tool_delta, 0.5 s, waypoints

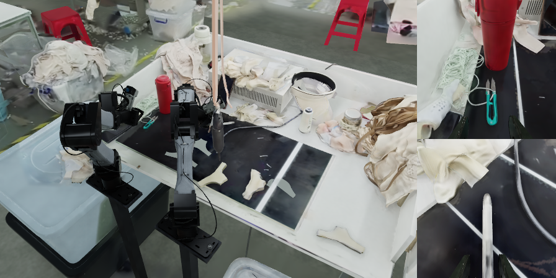R 33 931 1120, 75 65 14, 19 0 -98, 30. L -297 831 1072, 36 45 82, 91 3 -42, 41. Camera 944, 0 68 74, 100 0 0

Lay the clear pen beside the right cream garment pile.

R497502502499500499483 L503498497501501502501
